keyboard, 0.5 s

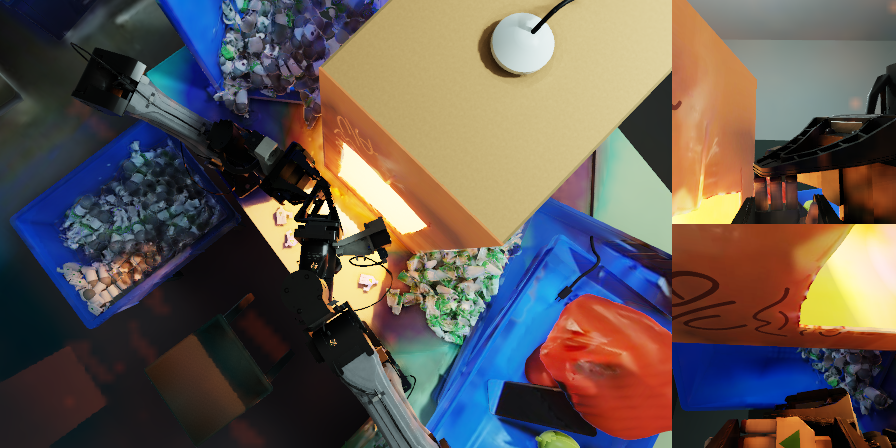R -20 630 99, 8 15 98, 10 98 -16, 53. L -30 629 102, 68 -57 -46, -58 -4 -81, 32. Camera 974, 0 100 7, 100 0 0

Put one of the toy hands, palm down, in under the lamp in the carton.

R> r1 x22 L> x6
